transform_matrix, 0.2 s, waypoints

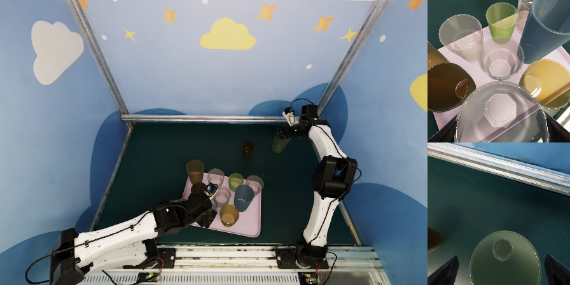R 558 -325 160, 59 22 -78, 34 -94 -1, 97. L 162 78 139, 50 -42 -76, -64 -77 1, 83. Camera -115 65 879, 64 -1 -77, 0 -100 2
right matrix: 0.735 0.339 0.587 0.558 0.258 -0.941 0.220 -0.325 0.627 -0.010 -0.779 0.160; gripper: 0.097
left matrix: 0.584 -0.643 0.496 0.162 -0.483 -0.766 -0.424 0.078 0.653 0.008 -0.758 0.139; gripper: 0.083

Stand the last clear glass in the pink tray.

right matrix: 0.728 0.344 0.592 0.557 0.266 -0.939 0.218 -0.329 0.631 -0.001 -0.776 0.150; gripper: 0.098
left matrix: 0.583 -0.652 0.485 0.160 -0.507 -0.758 -0.410 0.082 0.635 -0.007 -0.773 0.111; gripper: 0.070
